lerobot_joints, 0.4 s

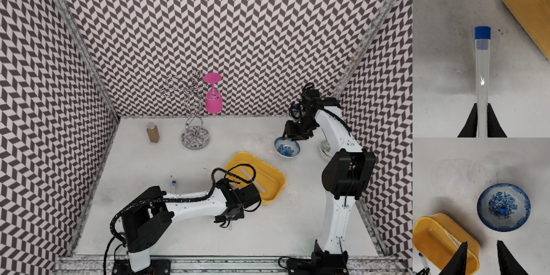R joints -1 125 123 -77 -12 -1, 466 -275 153, 19 20 -96, 4 -98 -20, 41. L joints -65 104 71 -47 -11 -69, 184 -7 49, 24 -7 -97, 8 -99 9, 13. Camera -111 68 878, 63 1 -78, 0 -100 -1
{"right_j1.pos": -0.9, "right_j2.pos": 124.5, "right_j3.pos": 122.8, "right_j4.pos": -76.6, "right_j5.pos": -12.4, "right_j6.pos": -0.8, "right_grip.pos": 44, "left_j1.pos": -64.8, "left_j2.pos": 103.8, "left_j3.pos": 70.9, "left_j4.pos": -47.4, "left_j5.pos": -11.2, "left_j6.pos": -68.8, "left_grip.pos": 13}

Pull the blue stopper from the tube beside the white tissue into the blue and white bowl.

{"right_j1.pos": 1.0, "right_j2.pos": 120.6, "right_j3.pos": 115.8, "right_j4.pos": -82.8, "right_j5.pos": -26.4, "right_j6.pos": -1.4, "right_grip.pos": 45, "left_j1.pos": -63.5, "left_j2.pos": 99.5, "left_j3.pos": 77.2, "left_j4.pos": -47.3, "left_j5.pos": -9.1, "left_j6.pos": -65.4, "left_grip.pos": 0}
